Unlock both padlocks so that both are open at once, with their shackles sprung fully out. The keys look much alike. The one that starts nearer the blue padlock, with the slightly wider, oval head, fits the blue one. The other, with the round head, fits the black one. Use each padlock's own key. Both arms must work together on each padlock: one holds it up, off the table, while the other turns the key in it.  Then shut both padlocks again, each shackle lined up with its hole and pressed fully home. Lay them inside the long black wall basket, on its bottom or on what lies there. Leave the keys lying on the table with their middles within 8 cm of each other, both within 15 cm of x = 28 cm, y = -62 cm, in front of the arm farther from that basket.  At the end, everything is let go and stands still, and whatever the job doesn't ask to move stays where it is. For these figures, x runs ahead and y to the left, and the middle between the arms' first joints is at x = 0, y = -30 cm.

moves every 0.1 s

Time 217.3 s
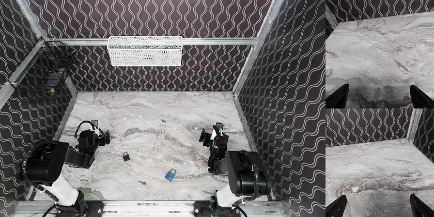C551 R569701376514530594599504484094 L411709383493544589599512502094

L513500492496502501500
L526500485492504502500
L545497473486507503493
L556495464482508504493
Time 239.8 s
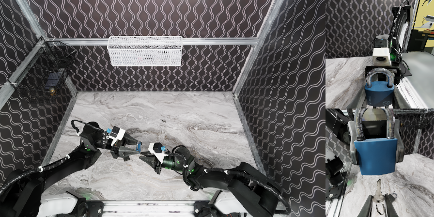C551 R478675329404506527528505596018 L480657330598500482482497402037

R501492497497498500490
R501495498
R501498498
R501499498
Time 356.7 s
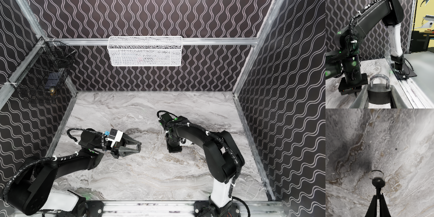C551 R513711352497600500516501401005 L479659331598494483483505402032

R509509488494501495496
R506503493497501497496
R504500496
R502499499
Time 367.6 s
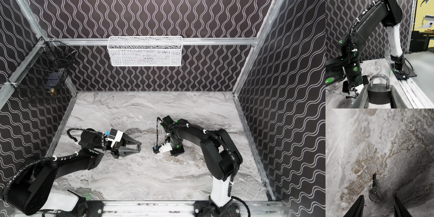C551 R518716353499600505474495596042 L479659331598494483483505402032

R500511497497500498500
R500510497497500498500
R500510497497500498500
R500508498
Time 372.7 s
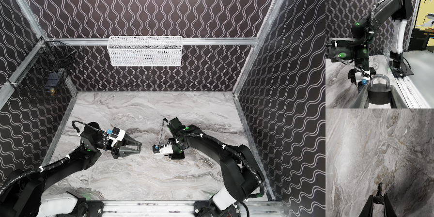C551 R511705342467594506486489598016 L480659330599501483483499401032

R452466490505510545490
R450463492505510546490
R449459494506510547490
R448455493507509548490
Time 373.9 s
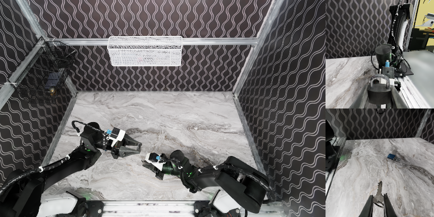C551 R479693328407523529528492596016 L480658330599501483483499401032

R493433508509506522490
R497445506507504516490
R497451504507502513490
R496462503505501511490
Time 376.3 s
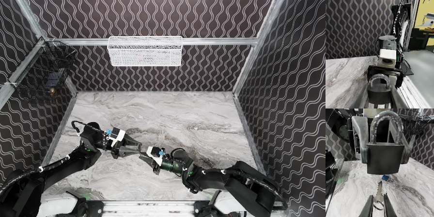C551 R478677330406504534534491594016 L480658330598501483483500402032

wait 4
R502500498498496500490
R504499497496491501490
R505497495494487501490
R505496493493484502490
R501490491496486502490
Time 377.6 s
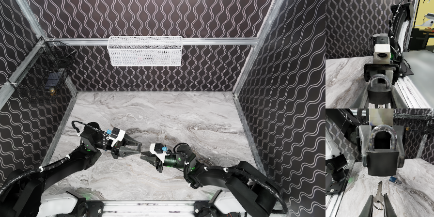C551 R479675329402504521521497598016 L480658330598501483483500402032

R500493498
R500493498
R499493499
R499493499
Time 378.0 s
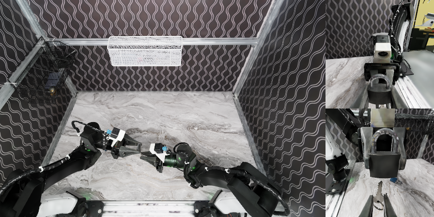C551 R479674328402503520520497598016 L480658330598501483483500402032

R500496500
hold
hold
hold
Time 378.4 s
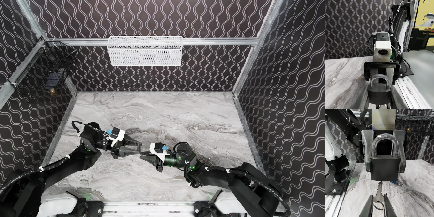C551 R479673328402503519519497598016 L480658330598501483483500402032

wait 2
R500498501501500501490
R500497502
R500494502502500501490
R500492502503500501490
R499490501504500501490
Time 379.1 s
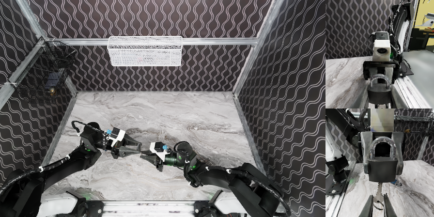C551 R479672329402503519519497598016 L480658330598501483483500402032

R499490501504500501490
R499488501505500502490
R498485502506500502490
R498485501506500502490
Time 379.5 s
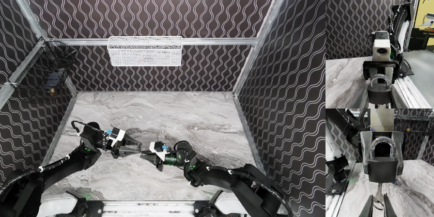C551 R479672329402504519519497598016 L480658330598501483483501402032

R498482502507501503490
R498480502508502504490
R497479502508502504490
R497476502509500505490
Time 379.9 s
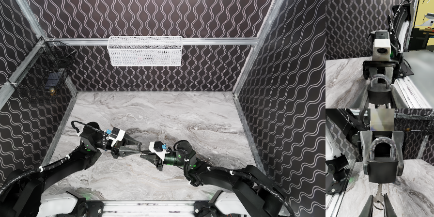C551 R479672329402505519519496598016 L480658330598500483483501402032

R498473504510499506490
R497471503510498506490
R497469502511498507490 L500502499
R498466502512498508490 L500502499
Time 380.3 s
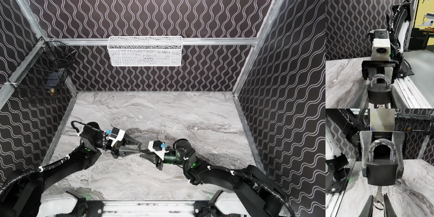C551 R479671329402506518518495598016 L480658330598500483483501402032

R499464501512499508490 L500502500
R500468501511499508490 L500503500
R500474500509500507490 L499502499
R500474501509500507490 L500502499
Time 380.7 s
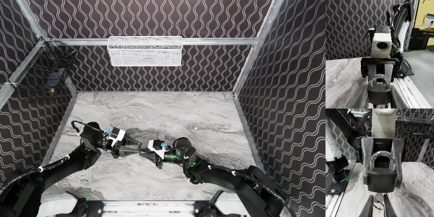C551 R478669330402505517517493598016 L480658330598500483483501402032

R500474501509500507490 L500502499
R500474501509500507490 L500502499
R500474501509500507490
R500475501509500507490
R500476501509500507490
R500477500508500507490 L500502500
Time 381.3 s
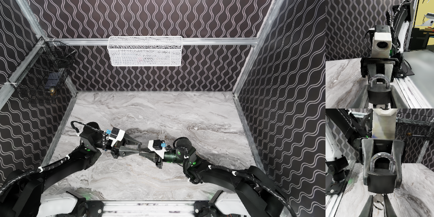C551 R478668330402504517517491598016 L480657330598500483483502402032

R500479501507500506490 L500503500
R500480500506500506490 L500504500
R501487500504500504490 L500505499
R501488501504501504490 L500506500497500501490
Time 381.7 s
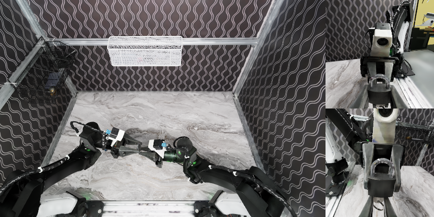C551 R478666330401501517517489598016 L480656330599500483483503402032

R500488500504500504490 L500506500497500502490
R500489500503500503490 L500507500496500502490
R500491500503500503490 L500508500496500502490
R500492500502500502490 L500509500495500502490
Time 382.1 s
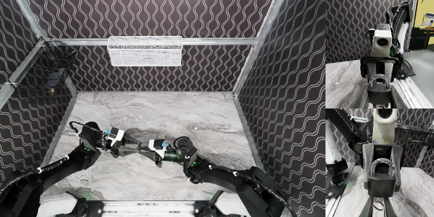C551 R478665330401500517517487598016 L480655330598499483483505402032

R500493501 L500510500495500502490
R500494501 L500510500495500502490
R500494501 L500511500494500503490
R500495500 L500512500494500503490
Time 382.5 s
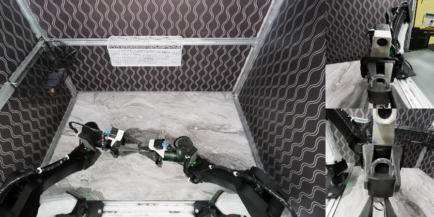C551 R478664330401499517517487598016 L480655330598499483483506402032

R500495500 L500512499494500503490
R500496500 L500512500494500503490
R500496500 L500513500494500503490
R500497500 L500513500493500503490
R500497500 L500513500493501503490
R500503499499493501490 L500513500493500503490
R499510499497486500490 L500513500493501503490
R499513499496480500490 L500514500493501503490
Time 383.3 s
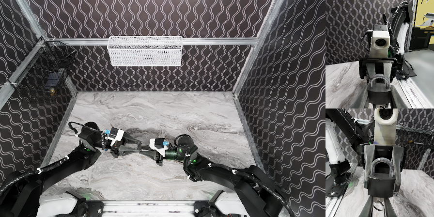C551 R478664330400498510510487599016 L480654330599499484484507402032

R498514498495475499490 L499514500493501503490
R498516495494473498490 L499514498493502503490
R499518494494471497490 L499514496493503503490
R500520492493471495490 L500515495493503504490
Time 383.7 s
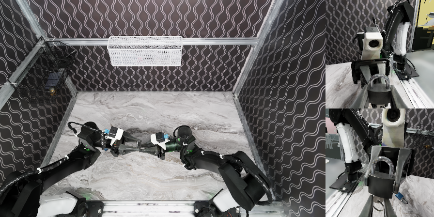C551 R478663332401496485486486598016 L480654331599499486486507401032

R500522491492470494490 L500515495493503504490
R500522490492478494490 L500515495492503504490
R500523490491486494490 L500516495492503504490
R500523491490492493490 L500517496491503504490
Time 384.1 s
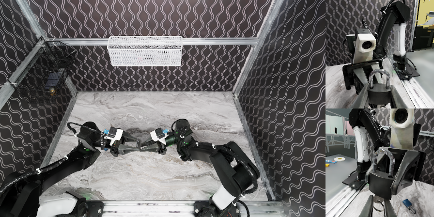C551 R478663332405496469470484594016 L480654331599498486486510401032

R500523493490495493490 L500517496491503504490
R500524494490496493490 L500517497490503504490
R499524494490496493490 L500517497490502504490
R499523495490497493490 L500518498490502504490
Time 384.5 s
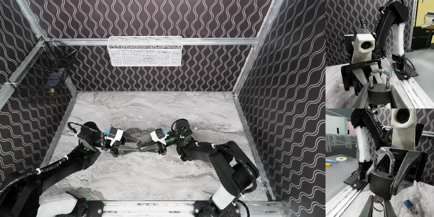C551 R478663331406496466467484593016 L480654330599499484484509402032

R500522496490497493490 L500517498491502504490
R500520498490498493490 L500515499491502504490
R500516499491500494490 L500512499493501503490
R500513499492501495490 L500509500495500502490
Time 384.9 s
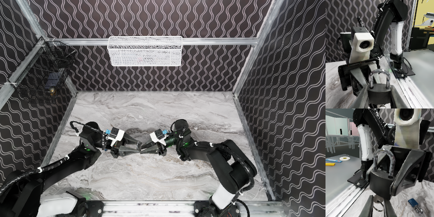C551 R478666330407497464464488593016 L480656330598500483483504402032

R500511500494501496490 L500507500496500502490
R500509500495501497490 L500505500497500501490
R500507500496501497490 L500503500
R500505500497501498490
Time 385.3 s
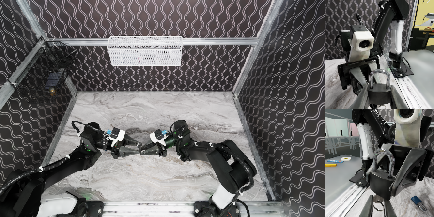C551 R478668330407498464464492593016 L480658330598501483483500402032

R500503500
L500498500
L500497500
L500497500
L500497500
L500497500
L500497500
L500497500
L500497500
L500497500
R500500500496512501490 L500497500
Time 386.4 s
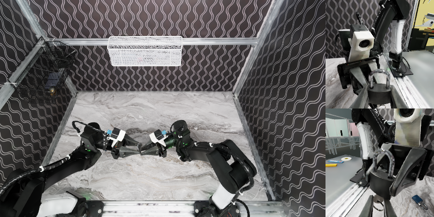C551 R478668330406499465465494593015 L480659330598501483483499402032

R499500500493522502490 L500497500
R499500500493531502490 L500497500
R498498503495533502490 L500495501503500499490
R498498506497535501490 L500495502504499499490
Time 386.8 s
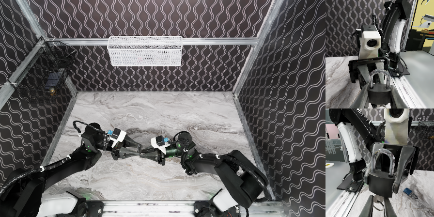C551 R478669328400497493493498600015 L480659328598501480480496402032

R498498509499536501490 L500495504504498499490
R499501510499528500490 L500495504505498499490
R499503510499518500490 L500495505505497499490
R500507509498508499490 L500495505505497499490
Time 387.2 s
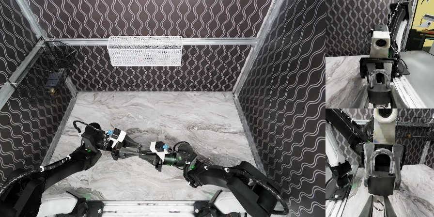C551 R478669328402497518518498598015 L480660329598501481481496402032

R501510505497501499490 L500494503504499499490
R500514502495501499490 L500494500504500499490
R498518499494502499490 L500494499503501498490
R499521498492499498490 L500494499503501498490
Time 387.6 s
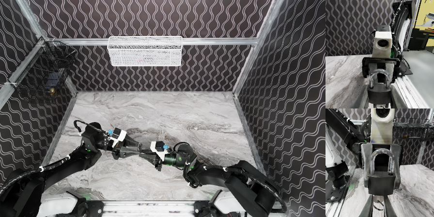C551 R478670329402496520521498598015 L480660330599502483483496401032

R501524498491497497490 L500493498503501498490
R501527497490497496490 L500494498503501498490
R500530496489498495490 L500494498503501498490
R500530496489498494490 L500494498502501499490
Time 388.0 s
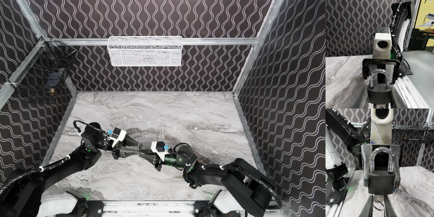C551 R478669329402493520521498598015 L480660330599502483483497401032

R500531496489498493490 L500496498
R501531496489498493490 L500496499
R501531496489498492490 L500496499
R501531497489498492490 L500496499
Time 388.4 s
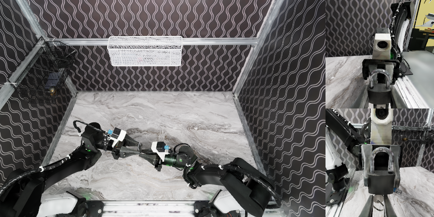C551 R478669329402492520520498598015 L480659330599501483483497402032

R500531497489498492490 L499496499
R500531497489498492490 L499497499
R500532496489498492490 L500497499
R500533497488498492490 L500498500
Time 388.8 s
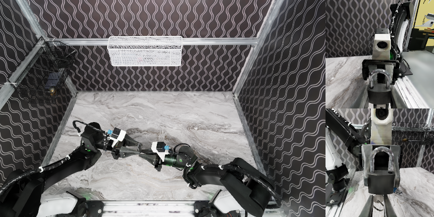C551 R478669329402491520520498598015 L480659330598501482482498402032

R500533497488498491490
R500534497488498491490
R500534497488498491490
R500534497488498491490
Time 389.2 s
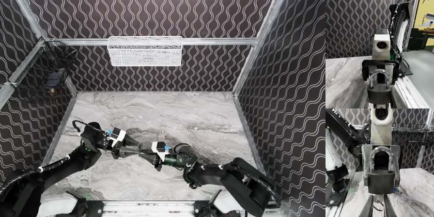C551 R478668329402491520520498598015 L480658330598501482482499402032

R499535499493500490490
R498535501498502489490
R499535501497499489490
R500535501496496489490
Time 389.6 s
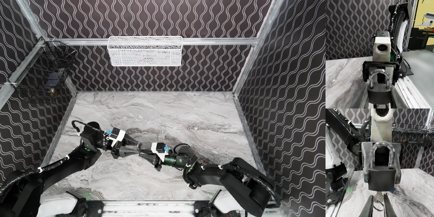C551 R478669329403491521521495598015 L480658330598501482482501402032

R500535500493497489490 L500504500
R499524499496498493490 L501512500494500502490
R499515498498499496490 L501516500492500503490
R499511498 L501516500492500503490
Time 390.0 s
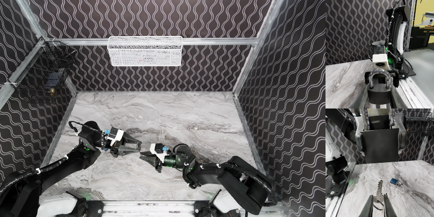C551 R478676329402500520520499598016 L480655330598500482482507402032

R499510499 L500515500492500503490
R499509500 L500512499493500503490
R499509500 L500507499495500502490
R499508500 L500504499497500501490
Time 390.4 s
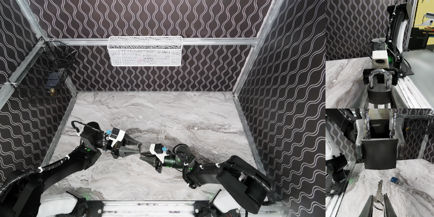C551 R478677329402501520520499598016 L480658330598501482482501402032

R500505500 L500503500
hold
hold
hold
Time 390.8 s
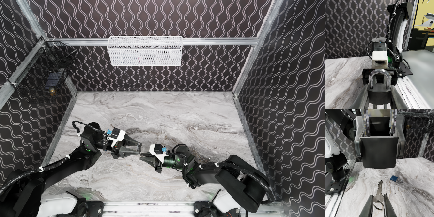C551 R478678329402502520520499598016 L480659330598501482482499402032

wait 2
R512503499500500499490 L495500505501497500490
R525507499499500497490 L489502510501494500490
R543512501498501491490 L488506520500487500490
R553512503497500485490 L489509527501481500490
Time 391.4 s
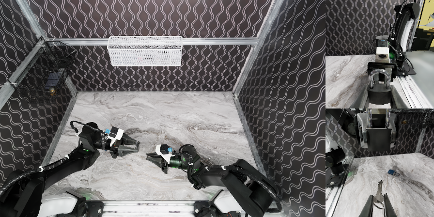C551 R487681331403507523523499597016 L477661333599502489489497401032

R560519505494499476490 L498511535502473500490
R563532505488498468490 L505511543503467499490
R563542504483497462490 L510512549504462499490
R568546503479497458490 L512512553504460499490
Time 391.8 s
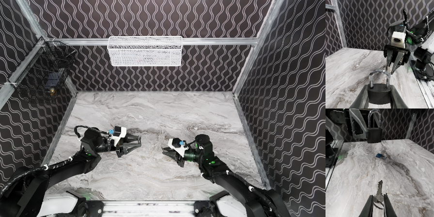C551 R505684339409529530529494596015 L479668344598505518519496402032

R577546501479497456490 L511510556505458499490
R584545498478497454490 L508506558506456498490
R588544495477497453490 L504501554507459498490
R588542492477497452490 L501496550508461497490
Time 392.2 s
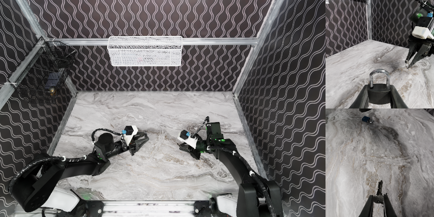C551 R528693348430565529534494594015 L484679357585512551552497415032

R583539488477496454490 L498486542509469496490
R575535484479496458490 L498477535510475494490
R574531489480497459490 L497469526511484493490
R576527496482499460490 L499468517510490493490
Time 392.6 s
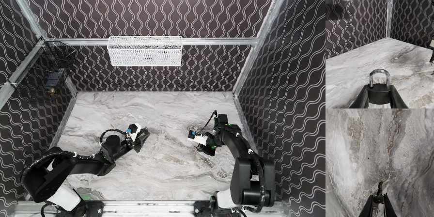C551 R551704351463592517532496595015 L483682365571513569570500428032

R567524499484500463490 L501470511509495493490
R559523499485501467490 L503472507508497493490
R540521497488501474490 L504473505508499494490
R526518498490501481490 L505473504508499494490
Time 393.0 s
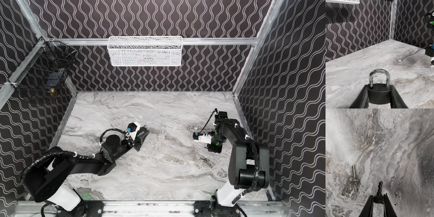C551 R566711354490599508531496595015 L482680367569511572572500431032

R509514499494501488490 L504476503507500495490
R497511501495501493490 L503484501505500496490
R488508501496501496490 L501492500503500498490
R486507499496502498490 L500497500
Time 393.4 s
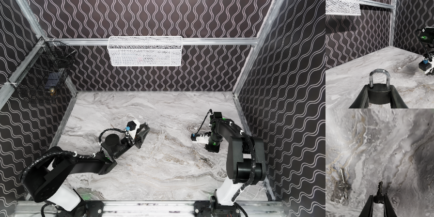C551 R566716356500600506529495596015 L483674367569503572572501431032

R487505498496503498490
R488505497496503499490
R491506496495503499490 L500502500
R493506495495503499490 L500502500
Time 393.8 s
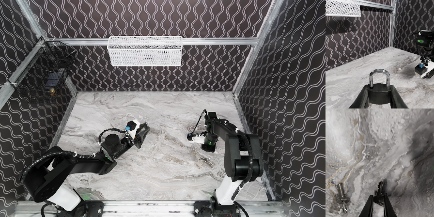C551 R562718357500600506529494596015 L483674367569502572572501431032

R495504494495503499490 L500502500
R497502494496503499490 L500502500
R498500493496502499490 L500502500
R500500492495502499490 L500502500
